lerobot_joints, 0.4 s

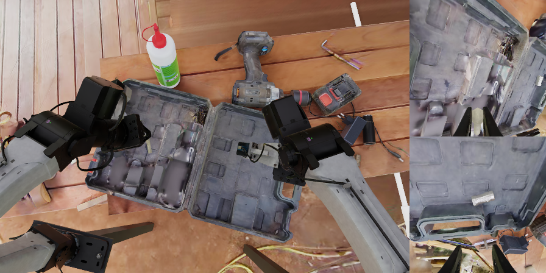R joints 31 104 81 -66 15 -58, 312 -171 109, 15 -20 -97, 99 0 16, 37. L joints -17 81 56 -41 16 -40, 296 174 118, 29 -37 -88, 27 -85 45, 15. Camera 157 -1 769, 25 5 -97, 22 -98 0
{"right_j1.pos": 31.1, "right_j2.pos": 103.6, "right_j3.pos": 81.3, "right_j4.pos": -66.1, "right_j5.pos": 14.6, "right_j6.pos": -58.4, "right_grip.pos": 39, "left_j1.pos": -16.8, "left_j2.pos": 81.0, "left_j3.pos": 55.6, "left_j4.pos": -40.8, "left_j5.pos": 15.7, "left_j6.pos": -40.5, "left_grip.pos": 16}

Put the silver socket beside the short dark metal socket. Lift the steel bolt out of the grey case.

{"right_j1.pos": 35.3, "right_j2.pos": 112.0, "right_j3.pos": 88.7, "right_j4.pos": -67.0, "right_j5.pos": 19.2, "right_j6.pos": -63.3, "right_grip.pos": 57, "left_j1.pos": -16.8, "left_j2.pos": 80.5, "left_j3.pos": 55.5, "left_j4.pos": -40.2, "left_j5.pos": 15.9, "left_j6.pos": -40.1, "left_grip.pos": 0}
